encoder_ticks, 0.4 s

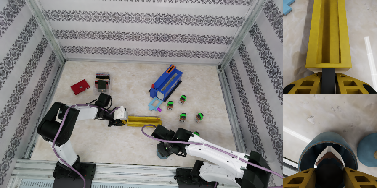R joints 59 65 42 -58 4 30, 112 -144 88, 15 9 -99, 49 -87 -1, 30. L joints -21 103 45 -8 46 60, 274 77 30, 2 -76 -65, -100 0 -2, 12. Camera -121 -27 954, 53 2 -85, 5 -100 1
2722,2793,2526,1389,2097,2384,30,1810,3216,2556,1957,2567,2735,12

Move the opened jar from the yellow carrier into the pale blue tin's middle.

2723,2811,2502,1433,2101,2386,0,1809,3216,2562,1938,2562,2728,0
